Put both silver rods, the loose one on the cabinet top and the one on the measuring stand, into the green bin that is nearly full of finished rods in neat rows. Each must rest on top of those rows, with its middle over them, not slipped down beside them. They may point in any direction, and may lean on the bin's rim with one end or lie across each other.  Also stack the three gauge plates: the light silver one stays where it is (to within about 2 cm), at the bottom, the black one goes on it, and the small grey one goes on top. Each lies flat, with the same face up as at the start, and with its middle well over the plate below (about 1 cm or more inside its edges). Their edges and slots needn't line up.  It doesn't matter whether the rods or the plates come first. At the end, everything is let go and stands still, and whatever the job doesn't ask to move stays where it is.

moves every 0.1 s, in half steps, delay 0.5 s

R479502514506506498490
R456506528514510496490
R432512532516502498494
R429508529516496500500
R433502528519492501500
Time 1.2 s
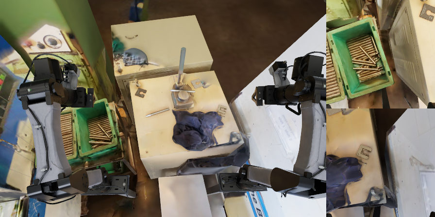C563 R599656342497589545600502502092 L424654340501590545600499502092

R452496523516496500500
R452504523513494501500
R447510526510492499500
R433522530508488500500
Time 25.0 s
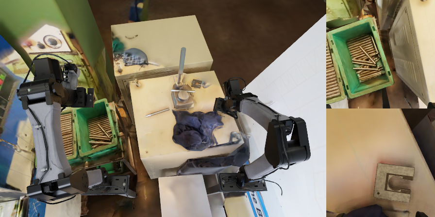C563 R577718362501593536596508475066 L424654340501590545600499502092

R513500493500504494500
R511500493500504494500
R511500495500504494500
R511498495501504496500
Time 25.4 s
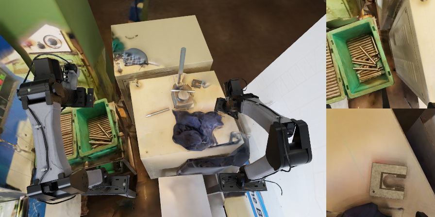C563 R578717361503593537596507473066 L424654340501590545600499502092

R511498495
R509498496
R509498496
R509498496
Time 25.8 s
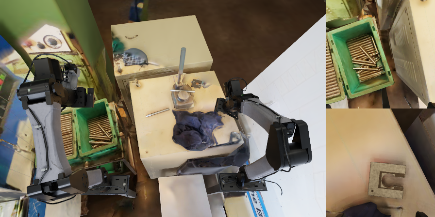C563 R578717361504593536596507473066 L424654340501590545600499502092

R512506524507508494500
R516512554512512491500
R516516562513512493500
R518526570512514491500
R519526574512516491500
R518530570510516491500
R518538559506514492500
R515536542502510493500
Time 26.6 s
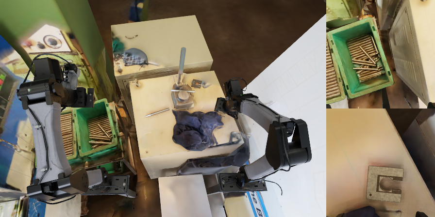C563 R579718362506593537595505471066 L424654340501590545600499502092

R512534530500506494500
R507528519498504494500
R507528511497504495500
R506536500493504496500
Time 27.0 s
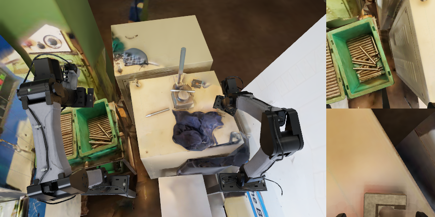C563 R581724369511592537594502465066 L424654340501590545600499502092

R506546490489502497500
R506546490489502497460
R505546488489502497460
R504546484487502497460
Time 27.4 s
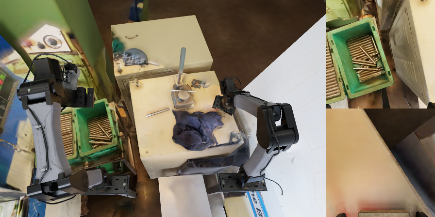C563 R582728370514593535593500463066 L424654340501590545600499502092

R504546484487502497460
R504522493495502497460
R507496502503502497460
R505466503512502499490
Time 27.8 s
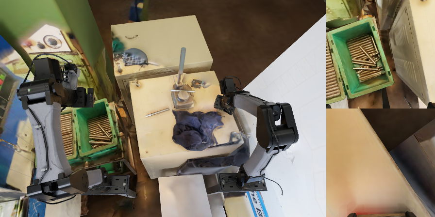C563 R582728371514592536593500463046 L424654340501590545600499502092

R504436501521502501490
R495422497513488503490
R485420500505474503490
R469456514492460502490
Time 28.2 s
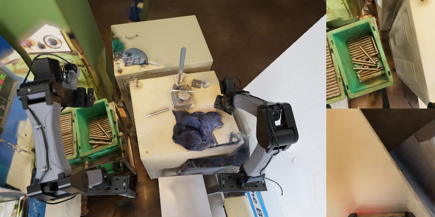C563 R582728371514592536593500463045 L424654340501590545600499502092

R452482529488450501490
R437494552490444501490
R427510561490442501490
R439516545490452501490
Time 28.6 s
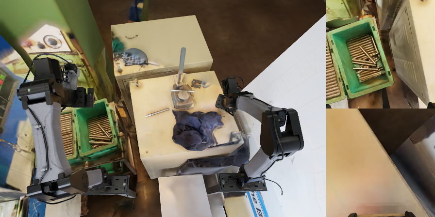C563 R582721370513590541593503464045 L424654340501590545600499502092

R434510548492452500490
R434506557494450500490
R426504573496448499490
R424506574496446499490
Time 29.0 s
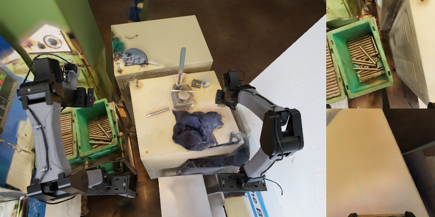C563 R578716375505592540598502482045 L424654340501590545600499502092

R444508546496458499490
R447510541494460500490
R448510538494460500490
R446510547494462502490
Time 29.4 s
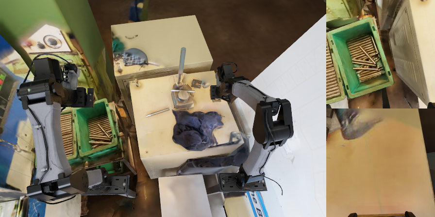C563 R570717383499593537600501502045 L424654340501590545600499502092

R448512538496466501490
R453514527494472502490
R458514521494476502490
R462514520496478501490
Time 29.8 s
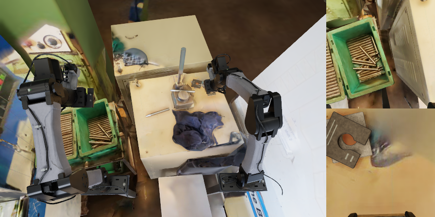C563 R563716393493593535598500520045 L424654340501590545600499502092

R465516517496480501490
R467516515496482501490
R467516515496484501490
R467516515497484503490
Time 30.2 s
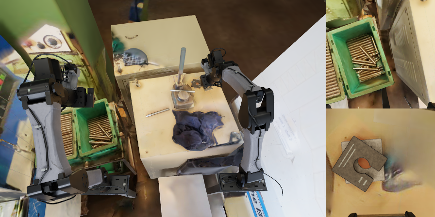C563 R559715399489593534595499531045 L424654340501590545600499502092

R467516515497484503490
R470516512497486503490
R473516507497488503490
R476516502497490503490
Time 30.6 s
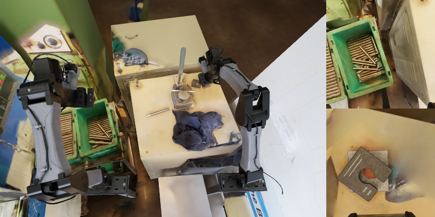C563 R556715402488594533593499536045 L424654340501590545600499502092

R475516500497490503490
R476516502497490503490
R476516504499490502490
R476516504499490502490
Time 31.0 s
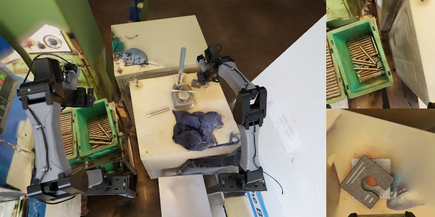C563 R555715404488594533592499539045 L424654340501590545600499502092

R476516504499490504490
R476516504499492504490
R477516506499492504490
R477516506499492502490
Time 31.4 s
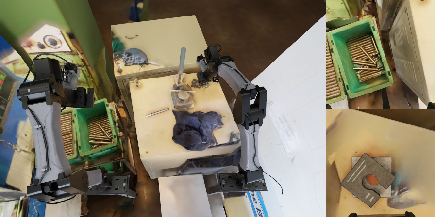C563 R555715404488594532592499539045 L424654340501590545600499502092

R477516506499492502490
R477516506499492504490
R479518506499492502490
R479518506499492502490
R479518506499492502490
R479518506499492502490
R479518506499492502490
R480514503499492504490
R486506502499494504490
R493498504
R495496505
R497498505
R499498504
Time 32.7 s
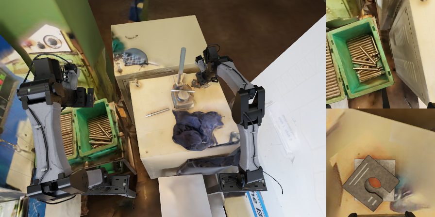C563 R553717404487594531591499541045 L424654340501590545600499502092

hold
R499500504
R487512520502500501490 L520510522505500503460
R474524536505500503490 L538520542510502508460
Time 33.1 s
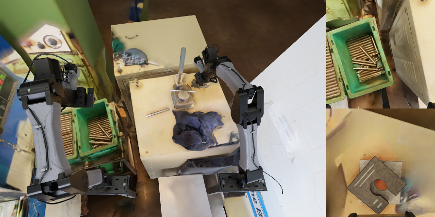C563 R552717404485594530591500542045 L424654340501590545600499502092

R476524533 L536520542510500508462
R474530527 L532520541511510510481
R477528531 L531518539511522512490
R482524527 L543534545507532513500
R491524513499504502490 L556542547505538513500
R499520502496504501490 L550542549505536513500
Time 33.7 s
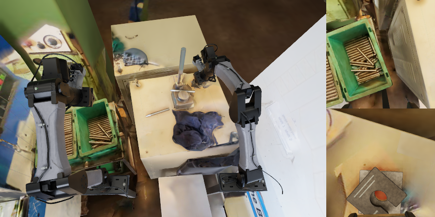C563 R550719407485594531590500543045 L429657342502590544600499497049

R501516502496506501490 L553542552507536511500
R501520498494506502490 L559542551509540510500
R502522493494506500490 L550532543510534508500
R502520493494506500519 L556532541510538506500
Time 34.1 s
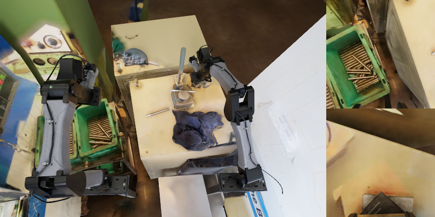C563 R547725411484594531589500545045 L436661347504589545599503486035

R502520493494504502519 L565532543511540503500
R502518493494504502517 L562530538509538502500
R503486489494504500500 L568536538509540502500
R507456486494504500500 L571538541511544501500
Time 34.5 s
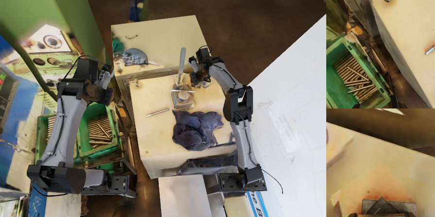C563 R546725412484594532590500545045 L445668352509589545594507467035

R507452486494504500500 L563532535511538501500
R513440486498504501500 L565536537511540501500
R522434482501504502500 L568536538511542503500
R523436484 L559532534511538501500
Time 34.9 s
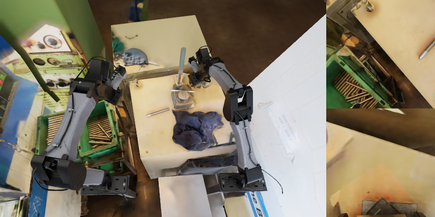C563 R546726411484594531590500544063 L454672356515588545587510452035

R534420470507502502500 L565534537511540501500
R544410453509500504500 L568532540513544501500
R543418458511500503500 L561526534513538501500
R544420464513502503529 L561522536515536500500
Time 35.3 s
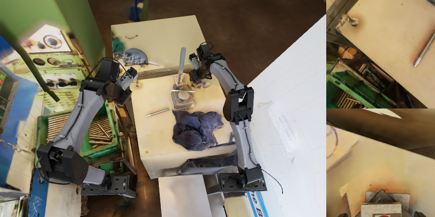C563 R547720411484594531590500544063 L462677361521587544577513438035

R543434460511502503529 L562514538516536498500
R544450441502500501515 L566514540516538498500
R535456462 L576524544514544498500
R523458486509500502500 L581524549518548497500
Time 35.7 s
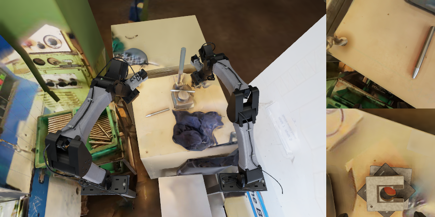C563 R550715404485595527589501545063 L471683365527586542564516425035

R514468496509500502500 L569510542517540495500
R510476497507500502500 L570512539517542495500
R510474497507502502500 L575514542517544495500
R510472499507502502500 L566510539515538494500
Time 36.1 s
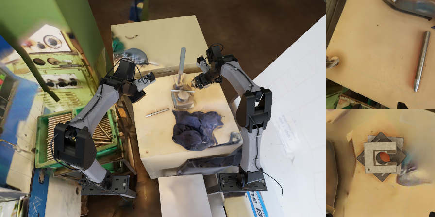C563 R555709396485595527589501545091 L478689369532586540551519416035

R510472499507502502500 L567518536515540494500
R510472499507502502500 L564518533513538495500
R510472499507502502500 L565516537515538494500
R510472499507502502500 L561518529513534493500
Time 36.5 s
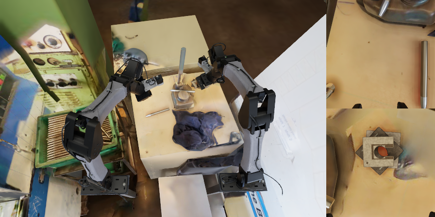C563 R556708395485595527589501545091 L487694373539585536535523409035

R508474500507502502500 L551518520511528493500
R506480500505502503500 L542514518509524494500
R502490501 L538510517509520494500
L536508518509518494500
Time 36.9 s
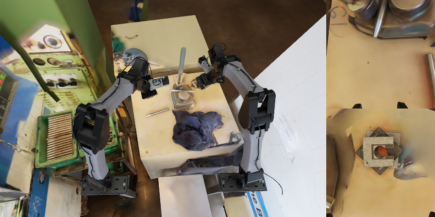C563 R556708395485595527589501545091 L494699378544583533520526406035

L535508514507516494500
L534508512504514493500
L532508512504514493500
L530508511504514493500
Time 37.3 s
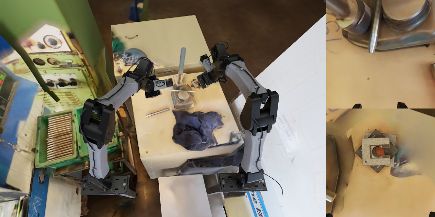C563 R557704395485594530590501545091 L499703381548583530510529405035

L527504509505512495500
L525500508505510495500
L522496507505508495500
L520496507505508495500
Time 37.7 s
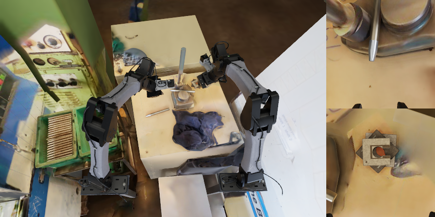C563 R557704395484594530589501545091 L501705382550582529505530405035

L518498506502508493500
L518498506502506493500
L518498506502506493500
L518498506503506495500
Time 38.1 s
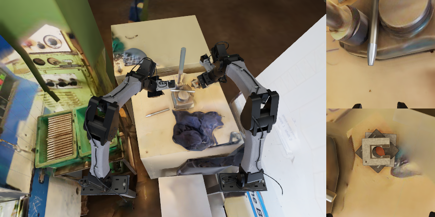C563 R557705395484594530590501545091 L502706382550582528503530405035

L518498506503506495500
L518498506503506495500
L518498506503506495500
L518498506503506495500
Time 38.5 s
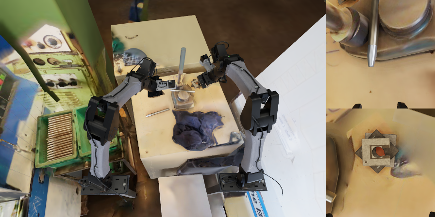C563 R557705395484594530590501545091 L503706383551581528503531405035

L518498506503506495500
L516500504501506496500
L511500501
L506500500
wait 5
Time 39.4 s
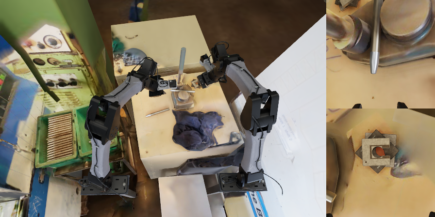C563 R557705395484594530590501545091 L504706383553580528501532405035

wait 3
L520508507498498499500
L543514515497498495500
L561522521497500495500
L563528521495500495500
